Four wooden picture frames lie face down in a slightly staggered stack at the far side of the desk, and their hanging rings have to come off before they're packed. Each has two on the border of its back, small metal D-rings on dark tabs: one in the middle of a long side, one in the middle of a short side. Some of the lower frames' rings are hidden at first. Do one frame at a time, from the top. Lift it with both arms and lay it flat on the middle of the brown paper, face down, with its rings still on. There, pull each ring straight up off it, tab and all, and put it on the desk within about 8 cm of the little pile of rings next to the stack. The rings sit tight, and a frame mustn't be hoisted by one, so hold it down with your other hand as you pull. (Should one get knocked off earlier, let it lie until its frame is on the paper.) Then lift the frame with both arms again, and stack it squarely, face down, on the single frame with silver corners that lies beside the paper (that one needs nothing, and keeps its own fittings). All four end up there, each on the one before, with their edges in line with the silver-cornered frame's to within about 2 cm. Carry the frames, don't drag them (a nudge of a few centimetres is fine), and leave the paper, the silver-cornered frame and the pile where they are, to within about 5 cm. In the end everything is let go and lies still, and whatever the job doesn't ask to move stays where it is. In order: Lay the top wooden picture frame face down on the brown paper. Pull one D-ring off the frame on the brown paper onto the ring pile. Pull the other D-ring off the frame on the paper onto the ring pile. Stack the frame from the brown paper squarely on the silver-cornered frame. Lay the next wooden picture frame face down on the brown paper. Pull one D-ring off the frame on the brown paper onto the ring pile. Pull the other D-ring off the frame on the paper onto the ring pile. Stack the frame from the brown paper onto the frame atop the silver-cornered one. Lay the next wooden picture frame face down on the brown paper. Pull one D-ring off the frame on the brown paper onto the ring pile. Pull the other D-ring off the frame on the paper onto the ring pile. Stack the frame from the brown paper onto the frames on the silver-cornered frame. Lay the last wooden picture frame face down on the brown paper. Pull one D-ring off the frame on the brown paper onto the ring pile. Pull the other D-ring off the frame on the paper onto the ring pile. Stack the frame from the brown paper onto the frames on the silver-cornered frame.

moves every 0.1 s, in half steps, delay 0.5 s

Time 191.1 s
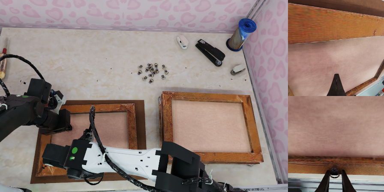C564 R472708277497600501600503507020 L452708315543590504590457512000

R522508499497500489490 L458558434470498531500
R522508499497500489490 L456558433470496531500
R519508500497500489490 L455558435470496531500
R519508500497500489490 L455558435470496531500
R519508500496500491490 L456558433470496531500
R519508500498500492490 L458558434470498531500
R519508500498500492490 L458558434470498531500
R519508500498500492490 L456558433470496531500
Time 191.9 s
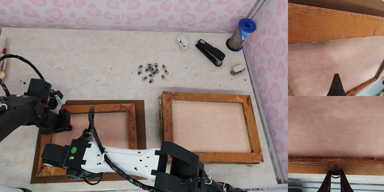C564 R471708278498600500600502507017 L452708315543590504590457512000

R519508500498500492490 L455558435470496531500
R519508500498500492490 L455558435470496531500
R519508500498500492490 L458558434470498531500
R519508500498500492490 L456558433470498531500
R517508499498500492490 L456558433470496531500
R508486502499498497490 L455558435470496531500
R497464505502498504490 L456558433470496531500
R485444509504498509490 L458558434470498531500
R474422512505498515490 L456558433470496531500
R474408512505500515490 L456558433470496531500
R475396510507500516490 L456558433470496531500
R484390514507500516490 L458558434470498531500
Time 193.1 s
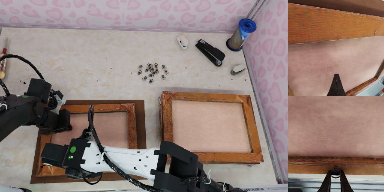C564 R471708278498600500600502507017 L452708315543590504590457512000

R495388511505498515490 L456558433470496531500
R512400549509496515490 L456558433470496531500
R524412587515496521490 L455558435470496531500
R544430628518494520490 L456558433470496531500
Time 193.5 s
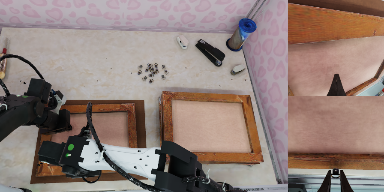C564 R471704278499600499600501508017 L452708315543590504590457512000

R558444650522490518490 L456558433470496531500
R556454658526486518490 L456558433470496531500
R550458660528482519490 L458558434470498531500
R546456659528480519490 L456558433470496531500
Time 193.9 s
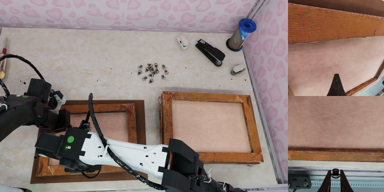C564 R473695282500600500600500508017 L452708315543590504590457512000

R544454663530478520490 L456558433470496531500
R545454668532478520490 L455558435470496531500
R544452670533478518490 L456558433470496531500
R543452672533478518490 L458558434470498531500
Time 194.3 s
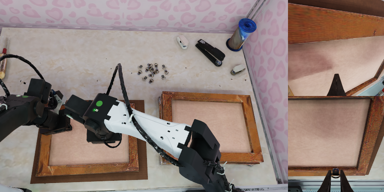C564 R488693305501600503600498507017 L452708315543590504590457512000

R539452674535478516490 L456558433470498531500
R539464674533476515490 L456558433470496531500
R542472669528476512490 L455558435470496531500
R546472666528478512490 L456558433470498531500
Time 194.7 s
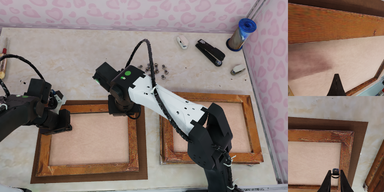C564 R501693329500600508599500511017 L452708315543590504590457512000

R545468664528478512490 L456558433470498531500
R546470662532478513490 L458558434470498531500
R544472665537478513490 L456558433470496531500
R534502647538478511490 L456558433470496531500
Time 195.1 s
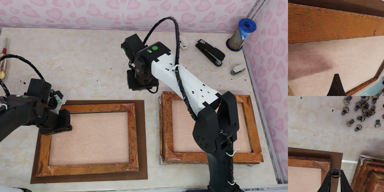C564 R515691354496599516599501516017 L452708315543590504590457512000

R523528631536480510490 L455558435470496531500
R499544591527484509490 L458558434470498531500
R478540571523486509490 L456558433470498531500
R460518553522488511490 L458558434470498531500
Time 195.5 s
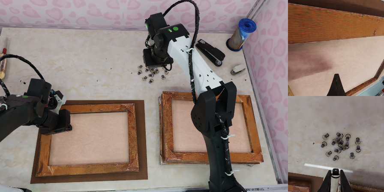C564 R528692380493597525598502521017 L452708315543590504589457512000

R458500545520492513490 L455558435470496531500
R460490543522494514490 L456558433470496531500
R462490543520496513490 L456558433470496531500
R464498539520496513490 L456558433470496531500
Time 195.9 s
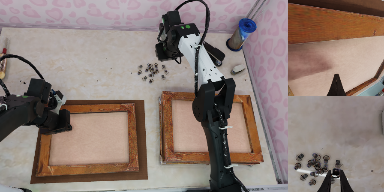C564 R539703394493596528597500525017 L452708315543590504589457512000

R465504537519496511490 L458558434470498531500
R466502533519496511490 L456558433470498531500
R466496533520496510490 L456558433470496531500
R469502523514496508505 L455558435470496531500
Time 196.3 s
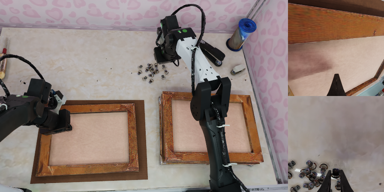C564 R538710395492596528596500527017 L452708315543590504589457512000

R474510515507496507500 L458558434470498531500
R479530499500496504514 L458558434470498531500
R484550483492496502511 L456558433470496531500
R483548485492496502507 L455558435470496531500
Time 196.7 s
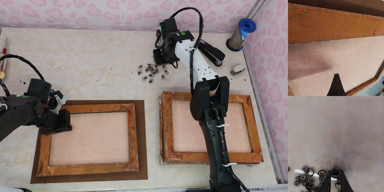C564 R538714396491596528596500528017 L452708315543590504589457512000

R477546484492496502500 L455558435470496531500
R477546484492496502500 L456558433470498531500
R477546484492496502500 L458558434470498531500
R477546484492496502500 L458558434470496531500
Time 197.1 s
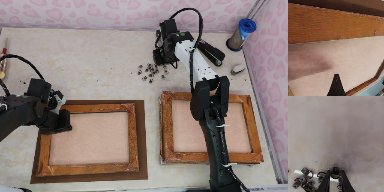C564 R538714396491595529596500527024 L452708315543590504589457512000

R477546484492496502500 L456558433470496531500
R477546484492496502500 L455558435470496531500
R477546484492496502500 L455558435470496531500
R490506494497498501500 L469544448475498522500
R502464504502500501500 L479530461482498515500
R502440504505500503500 L492516474487498506500
R494416506511498505500 L503502488493498500500
R488400516519500507500 L501504487493498500500
R484380526524500510500 L499504486492498502500
R481338531534506514508 L499506486492498502500
R479300534541510518508 L499504486492498502500
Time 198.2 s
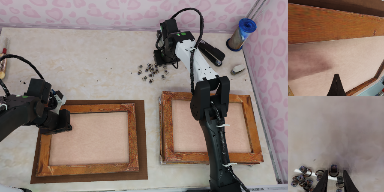C564 R539714395492596526596500527028 L452708315543590504589457512000

R464278501537518520517 L499504486492498502500
R450272467530524520513 L499504486492498502500
R435320418522528521516 L499504486492498502500
R416376376516526519510 L499504486492498502500
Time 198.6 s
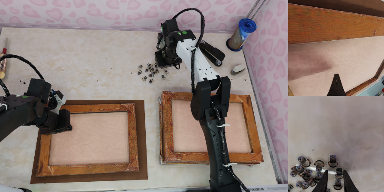C564 R540713391494598521596500528029 L452708315543590504589457512000

R407424357516526519515 L499496486492498502500
R403434379529528522510 L499488486492498502500
R403434398537530527514 L495472490500498507515
R405432402539532528510 L493458493510496511515
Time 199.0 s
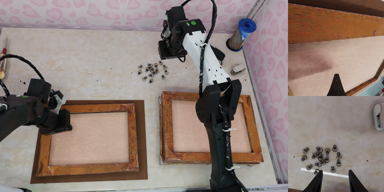C564 R539691388492596528598503519049 L452708315543590504589457512000

R405436402540534531515 L470450496525496520538
R406442398537536532510 L450454493534494525527
R411476401534538533511 L428474487538494530538
R414506407531538533507 L417492487536494534525
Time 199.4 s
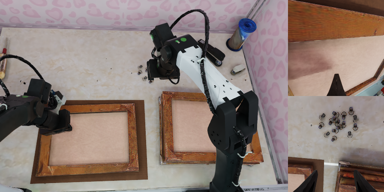C564 R529687358495597522599503511067 L452708314543590502589457514002

R427536435529538534500 L416498496535494531530
R433550459529536534500 L423496502533498530517
R440532491529532537500 L439494507531500526518
R440516510529526537500 L452492510527502521509
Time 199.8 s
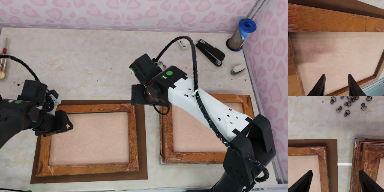C564 R518686334495596529600505502084 L449701312537592513591461512046

R440490525527520533500 L467494512520502517505
R448478527523514528500 L477492514515502514500
R454472526520508524500 L484492514513502510500
R460470523517506522500 L487492511511500509500
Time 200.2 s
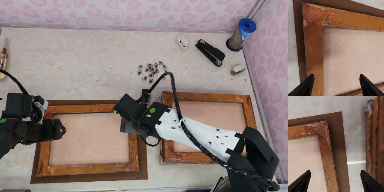C564 R513699316498595532599506490089 L439701309526593526595470511083

R462472519516504519500 L488492512509500508500
R465472519515502518500 L489494510509500508500
R466472517515502518500 L489492510509500508500
R466472517516502517500 L489492510510500506500
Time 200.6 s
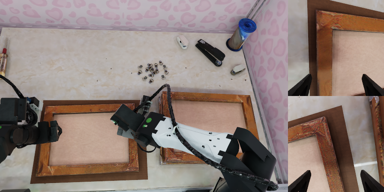C564 R511703315495593537598512482089 L435701309521592531596474509090

R466472517516502517500 L489492510510500506500
R466472517516502517500 L489494510510500506500
R466472517515502518500 L489492510510500506500
R466472517515502518500 L489492510510500506500
